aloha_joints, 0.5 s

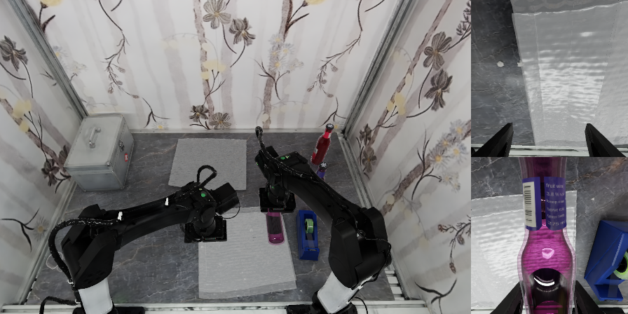R joints 24 95 79 -72 1 25, 279 -180 129, 3 0 -100, -2 -100 0, 49. L joints -53 106 82 -65 1 -57, 207 28 86, 1 -1 -100, 5 -100 1, 74. Camera -120 -48 891, 63 -1 -78, -1 -100 1
[-0.925, 1.858, 1.439, -1.141, 0.024, -0.995, 0.79, 0.416, 1.665, 1.386, -1.255, 0.016, 0.440, 0.52]

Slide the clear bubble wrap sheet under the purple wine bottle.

[-1.008, 2.039, 1.642, -1.145, -0.023, -1.124, 0.85, 0.283, 1.565, 1.385, -1.286, 0.018, 0.291, 0.32]
